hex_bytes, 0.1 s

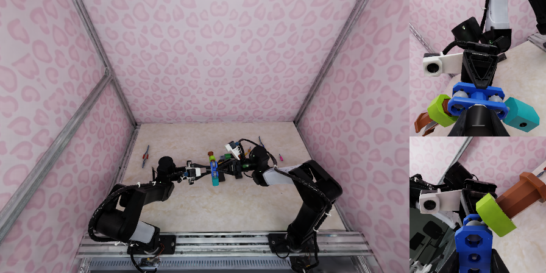R 54 673 394, -99 -1 -15, -11 76 65, 32. L 5 673 387, 99 2 15, 12 52 -85, 24. Camera 872, -1 75 66, 100 1 0

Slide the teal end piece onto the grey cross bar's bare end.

800800800800800800FFF8008008007FD8027EBFFF
